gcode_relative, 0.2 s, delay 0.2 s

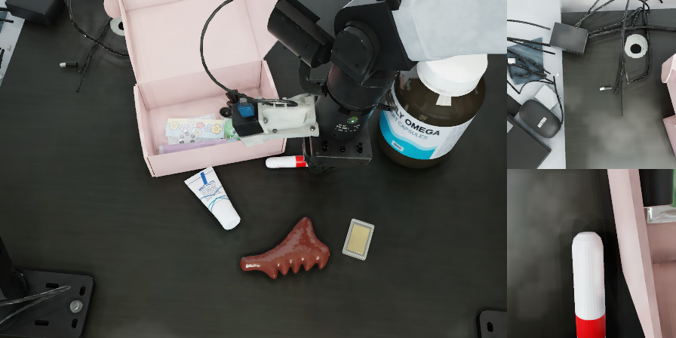R 205 -32 17, -2 14 -99, 99 12 0, 30. L 274 351 297, 46 -1 -89, 0 -100 1, 92. Camera -98 19 556, 46 4 -89, 9 -100 0

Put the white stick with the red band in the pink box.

T1 G91 G1 X1.1 Y0.2 Z3.1 A0.8 B-0.3 C-0.2 S30.3
